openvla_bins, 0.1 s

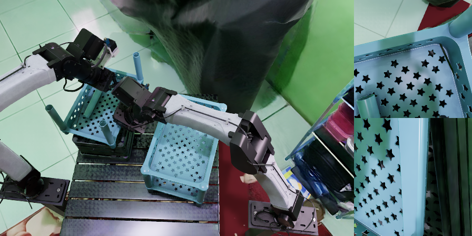R -177 17 953, -56 24 80, 78 49 39, 12. L -218 -117 970, 29 10 95, 85 43 -30, 42. Camera 984, 0 -48 -88

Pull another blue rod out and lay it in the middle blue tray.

128 128 128 128 128 128 0 134 125 124 140 137 130 117
